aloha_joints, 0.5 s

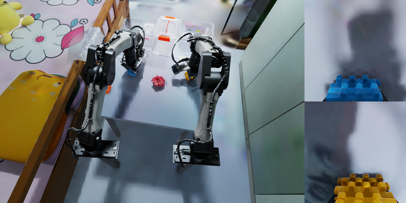R joints 1 131 102 -62 0 -99, 436 -218 14, 0 0 -100, 98 19 0, 49. L joints -15 138 114 -67 0 12, 445 110 14, -1 0 -100, -45 -89 1, 49. Camera -167 -38 828, 46 3 -89, 6 -100 0
[-0.267, 2.401, 1.987, -1.167, 0.001, 0.208, 0.52, 0.024, 2.286, 1.787, -1.074, -0.004, -1.735, 0.52]

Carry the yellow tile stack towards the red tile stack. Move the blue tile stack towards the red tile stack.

[-0.268, 2.394, 2.016, -1.203, 0.001, 0.208, 0.40, 0.024, 2.277, 1.813, -1.109, -0.004, -1.734, 0.40]
